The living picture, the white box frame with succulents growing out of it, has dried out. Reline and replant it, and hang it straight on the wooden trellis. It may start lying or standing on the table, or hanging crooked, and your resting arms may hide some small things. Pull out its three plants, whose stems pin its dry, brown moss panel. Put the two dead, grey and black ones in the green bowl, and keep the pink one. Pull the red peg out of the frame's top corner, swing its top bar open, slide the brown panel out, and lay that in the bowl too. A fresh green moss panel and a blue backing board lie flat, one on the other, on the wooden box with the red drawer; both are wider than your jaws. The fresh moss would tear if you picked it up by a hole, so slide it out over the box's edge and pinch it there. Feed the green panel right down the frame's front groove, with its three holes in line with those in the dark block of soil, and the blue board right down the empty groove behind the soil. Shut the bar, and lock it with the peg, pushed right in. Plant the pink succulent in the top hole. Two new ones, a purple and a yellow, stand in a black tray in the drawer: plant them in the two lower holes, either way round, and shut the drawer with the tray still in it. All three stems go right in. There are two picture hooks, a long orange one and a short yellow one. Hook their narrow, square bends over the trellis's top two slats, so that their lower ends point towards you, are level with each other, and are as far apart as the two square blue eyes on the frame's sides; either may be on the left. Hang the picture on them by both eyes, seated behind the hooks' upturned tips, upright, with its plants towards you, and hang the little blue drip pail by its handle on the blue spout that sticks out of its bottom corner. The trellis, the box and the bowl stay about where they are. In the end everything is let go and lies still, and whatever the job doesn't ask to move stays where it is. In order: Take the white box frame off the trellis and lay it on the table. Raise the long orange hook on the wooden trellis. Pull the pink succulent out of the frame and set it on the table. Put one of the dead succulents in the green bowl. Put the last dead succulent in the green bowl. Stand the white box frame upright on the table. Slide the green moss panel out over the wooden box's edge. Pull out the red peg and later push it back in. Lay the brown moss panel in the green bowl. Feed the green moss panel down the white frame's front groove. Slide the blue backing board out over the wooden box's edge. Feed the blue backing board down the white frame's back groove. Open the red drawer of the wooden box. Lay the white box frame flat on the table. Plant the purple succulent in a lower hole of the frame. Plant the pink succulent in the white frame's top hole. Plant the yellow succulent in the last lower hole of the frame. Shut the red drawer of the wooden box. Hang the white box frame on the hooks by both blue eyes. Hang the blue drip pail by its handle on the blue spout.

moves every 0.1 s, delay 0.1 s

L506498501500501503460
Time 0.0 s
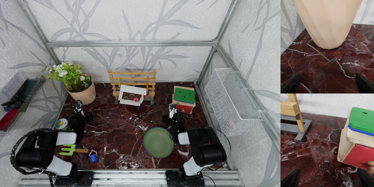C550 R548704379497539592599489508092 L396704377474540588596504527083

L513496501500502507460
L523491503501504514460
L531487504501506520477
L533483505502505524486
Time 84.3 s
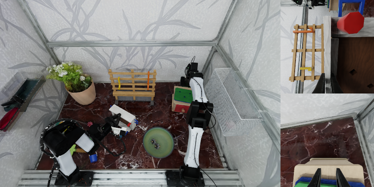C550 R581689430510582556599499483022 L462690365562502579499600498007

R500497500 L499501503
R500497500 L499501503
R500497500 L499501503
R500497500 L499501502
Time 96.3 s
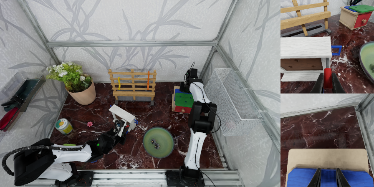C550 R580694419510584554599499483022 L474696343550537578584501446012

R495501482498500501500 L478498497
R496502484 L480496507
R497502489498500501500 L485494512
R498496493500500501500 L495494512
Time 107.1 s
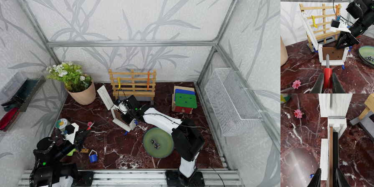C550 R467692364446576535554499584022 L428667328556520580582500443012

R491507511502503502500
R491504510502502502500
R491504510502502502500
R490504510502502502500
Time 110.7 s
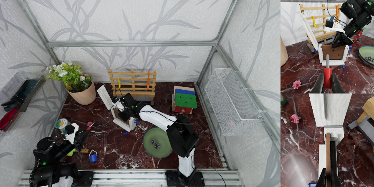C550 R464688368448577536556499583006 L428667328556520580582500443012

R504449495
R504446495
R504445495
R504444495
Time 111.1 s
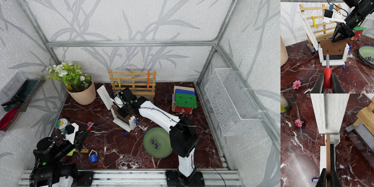C550 R464678368448578536556499583006 L428667328556520580582500443012

R503444496502499503495
R501450497503499503495
R501459498503499503495
R505470497500500503495
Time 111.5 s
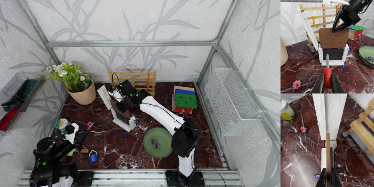C550 R463662369445574539556498583006 L428667328556520580582500443012

R509479496498501502495
R520482490493504506495
R530480484489507511495
R539477478485510517495
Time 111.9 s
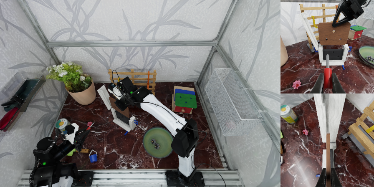C550 R465662367445575536558504581006 L428667328556520580582500443012

R545472476485512520495
R542473476485512523495
R538480476486511524495
R535492477485511524495
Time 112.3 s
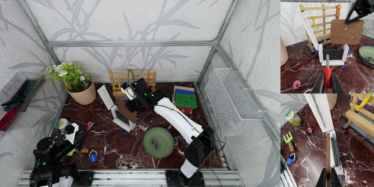C550 R480659360438571533567526570006 L428667328556520580582500443012

R534499477485511524495
R520494484490507519495
R519492485491506520495
R521492485491507522495
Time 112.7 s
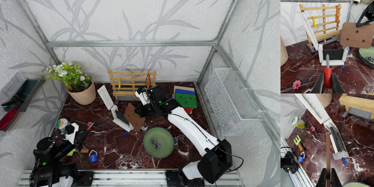C550 R490663355431566531569546556006 L428667328556520580582500443012

R520494486493506518495
R524495484492507518495
R523493484492507520495
R518495484493504517495
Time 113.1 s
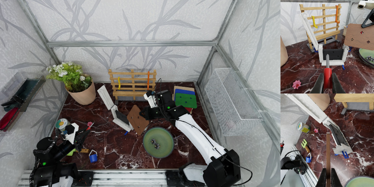C550 R498666351425559531566562543006 L428667328556520580582500443012

R523497484492506517495
R523497483492506519495
R518498483493504516495
R522499482492505517495
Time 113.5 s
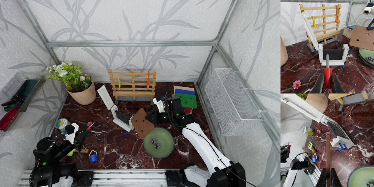C550 R508670347422552534561574527006 L428667328556520580582500443012

R523499481492505519495
R519500482493503516495
R520504481492504516495
R520506481492504517495
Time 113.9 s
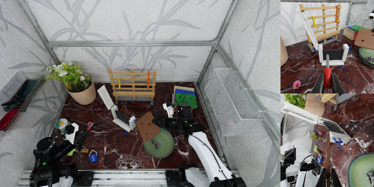C550 R515674343418544537552585514006 L428667328556520580582500443012

R519509480492503516495
R520513481492504516495
R517514481493502516495
R519519479493503516495
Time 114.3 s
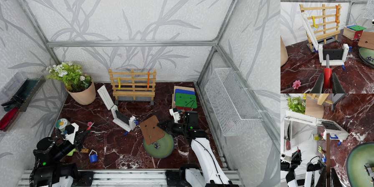C550 R523680340417538540542591501006 L428667328556520580582500443012

R518522480494502515495
R515525480495501515495
R512526480495500514495
R507524482497499512495
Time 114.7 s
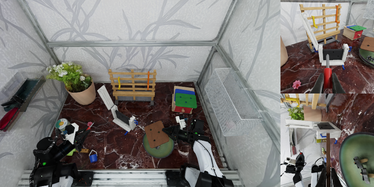C550 R531692336416533543531594487006 L428667328556520580582500443012

R503518485501498510495
R500514488503498509495
R499507490504499507495
R498504493505499506495
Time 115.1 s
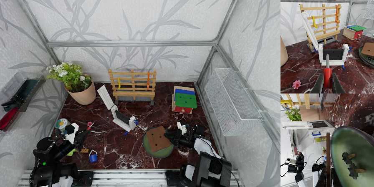C550 R532699333415531541527595484006 L428667328556520580582500443012

R498501495505499505495
R498502496504500506495
R498502496503500506495
R498500496503500506495
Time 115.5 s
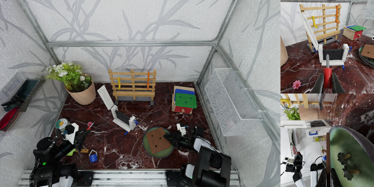C550 R532702333414531542527595486006 L428667328556520580582500443012

R499500497502500506495
R499500496502500506495
R498501495502500505495
R498500495502500504495
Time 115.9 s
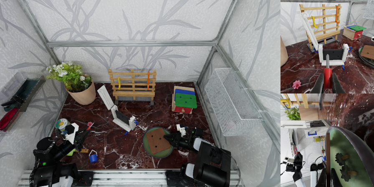C550 R532704333414528542525596486006 L428667328556520580582500443012

R498498495502500503495
R499498495501500503495
R499498495501500503495
R499498495501500503495
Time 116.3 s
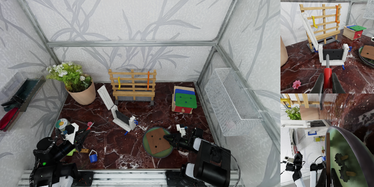C550 R532704333414528542525596488006 L428667328556520580582500443012

R498497495500501503495
R498497495500501503495
R498497496
R500496499
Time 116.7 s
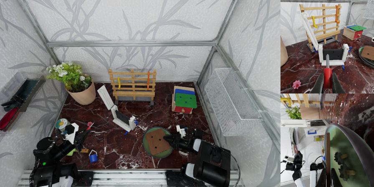C550 R531704332413527542524596488006 L428667328556520580582500443012

R500496501
R500496501
R499497500
R499498500
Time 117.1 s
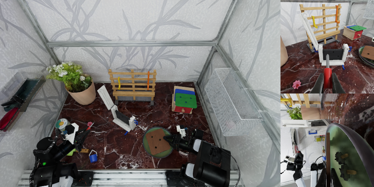C550 R532704332413526543523597488006 L428667328556520580582500443012

hold
hold
hold
hold
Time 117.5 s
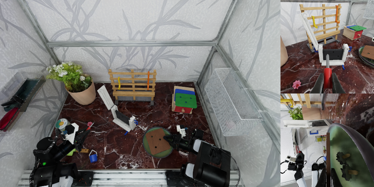C550 R532703332413525543522597488006 L428667328556520580582500443012

R500501500500499500517
R500500500500499500517
R500500500500499500513
hold
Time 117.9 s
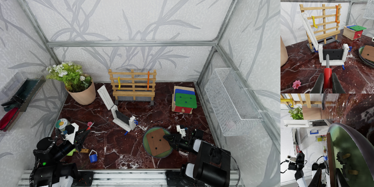C550 R531703332413525543522597488021 L428667328556520580582500443012

hold
hold
R505501508
R509502513
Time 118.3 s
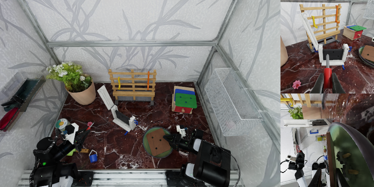C550 R531703332413525542522597488021 L428667328556520580582500443012

R511502517
R512502517
R509501513
R507502509
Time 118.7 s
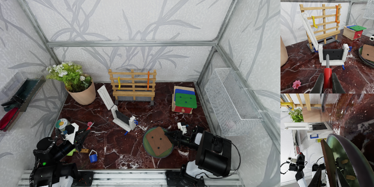C550 R535704338413525542522597489021 L428667328556520580582500443012

R506496507500504500516
R506492507500508500516
R508482510501516500509
R510476514502521500500
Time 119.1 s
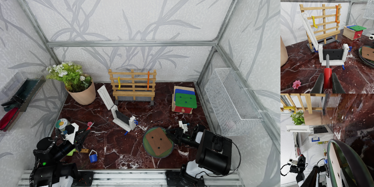C550 R536701340415524546521597489037 L428667328556520580582500443012

R514474520502526500500
R519473528501530500500
R521476530500532500500
R521477530500533501500
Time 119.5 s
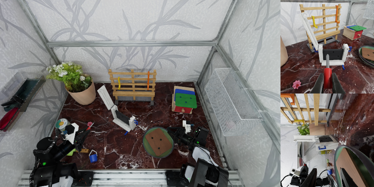C550 R539694343427523565520597488037 L428667328556520580582500443012

R523482530500535501500
R524486529500536501500
R526490528500537500500
R529491527501538500500
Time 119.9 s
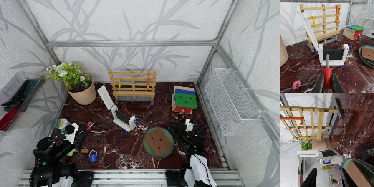C550 R541690350448525582517597481037 L428667328556520580582500443012

R531492526502539500500
R533492525503540500500
R535490525505541499500
R537488524507541499500
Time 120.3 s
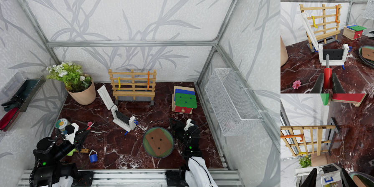C550 R544690356472529592514596475037 L428667328556520580582500443012

R538484524510542500500
R538480523512542500500
R537473522516541501500
R538465522520541501500
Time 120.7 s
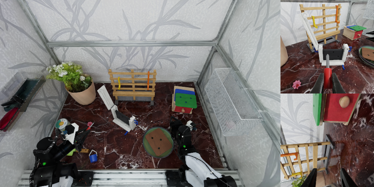C550 R549696361501532595513594468037 L428667328556520580582500443012

R537458522524540502500
R535458520525540502500
R533461517525539503500
R532464515524539504500
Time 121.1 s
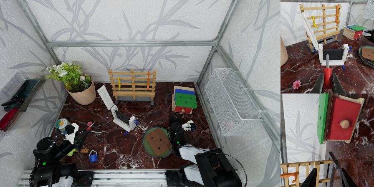C550 R554693367526523594510596473037 L428667328556520580582500443012

R532471512523538504500
R530477509522538504500
R529486506520537504500
R526490502518535504500
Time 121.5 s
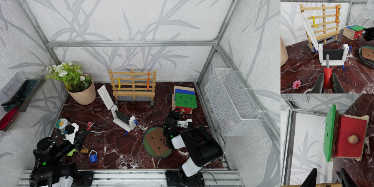C550 R560692374553512584507598482037 L428667328556520580582500443012

R523490497516529505500
R520492494514525505500
R518495492512522504500
R516499493510519503500
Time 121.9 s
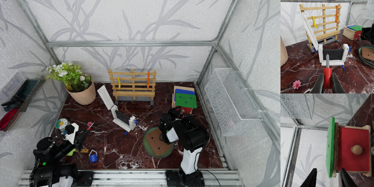C550 R564692377570505571504599489037 L428667328556520580582500443012

R514500493509517503500
R513499493508516503500
R513499494508516503500
R512499492507514503500
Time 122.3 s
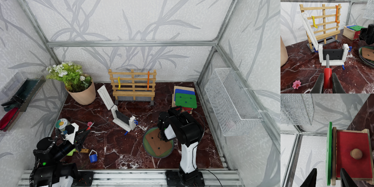C550 R565693378575503566503600492037 L428667328556520580582500443012

R511501491506513503500
R510501490506512502500
R509501491506510502500
R508501491505509502500
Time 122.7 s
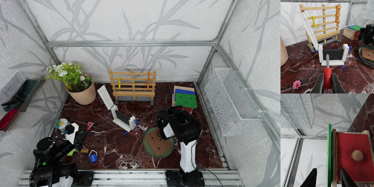C550 R566694379579502562502600494037 L428667328556520580582500443012

R508498490504508502500
R507497491504507502500
R507497491504507502500
R507497491504507502500
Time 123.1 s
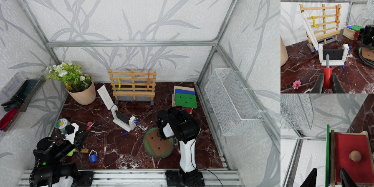C550 R566694378580502560502600494037 L428667328556520580582500443012

R506497492504506501500
R505497494504504501500
R503498497503502501500
R502500498
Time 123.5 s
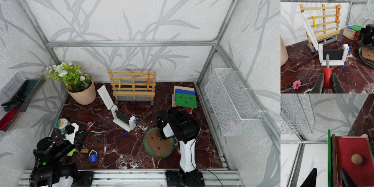C550 R567693377583501556500600499037 L428667328556520580582500443012

R501502499
R500502500
R500502500
R500502500
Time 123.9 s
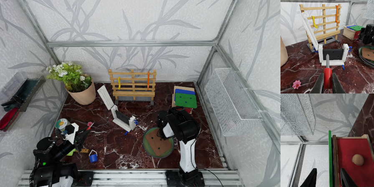C550 R568693376583501556500600499037 L428667328556520580582500443012

R500503500
R500502500
R500502500
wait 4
R505502505
R511502509
R515502513499499500500
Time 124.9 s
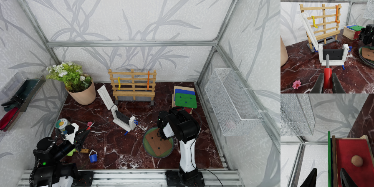C550 R569694377583501555500600497037 L428667328556520580582500443012

R513499516
R509497517501497501500
R504498514501497501500
R503499512
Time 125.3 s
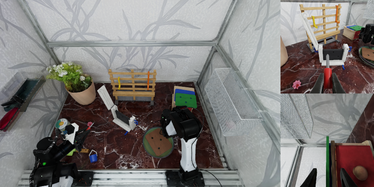C550 R575694380583502556500600497037 L428667328556520580582500443012

R503499511
R504498511
R503498510
R503498509
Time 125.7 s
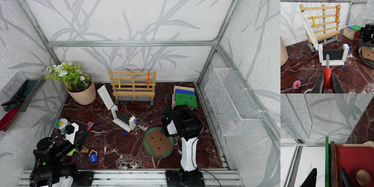C550 R576695381582502557500600497037 L428667328556520580582500443012

R504498510
R503498508
R501498507
R498498506
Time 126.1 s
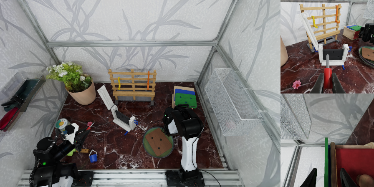C550 R578695383582502557500600496037 L428667328556520580582500443012

R498497505
R498497505
R498497505
R498497504
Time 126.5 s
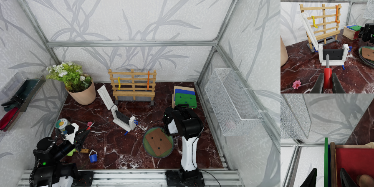C550 R578695383582502557499600497037 L428667328556520580582500443012

R499499502
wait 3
R498499498501499500500
R496499497501498500500
R497499496
R498499496
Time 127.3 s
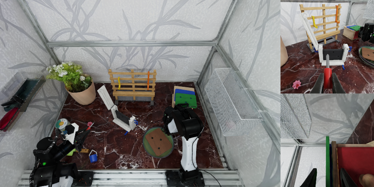C550 R577694384582502557499600497037 L428667328556520580582500443012

R499499496
R499498496
R499499496
R499499496
R499498497
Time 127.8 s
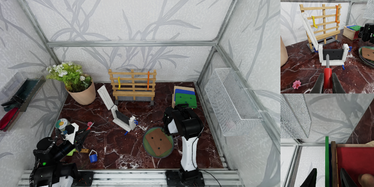C550 R577695383582502558499600497037 L428667328556520580582500443012

R498497499
R498497500
R499498500
R500498500
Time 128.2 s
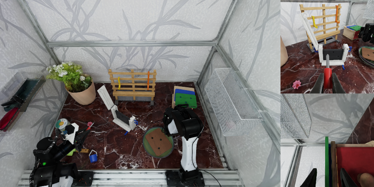C550 R577695383581502558499600498037 L428667328556520580582500443012

hold
hold
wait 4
R500499500500500500463
R500499500500500500463
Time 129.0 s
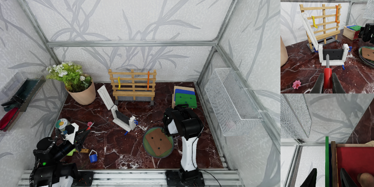C550 R577695383581502558500600498016 L428667328556520580582500443012

R500499500500500500484
R500499500500500500495
R500502500499500500495
R500501500499500500495
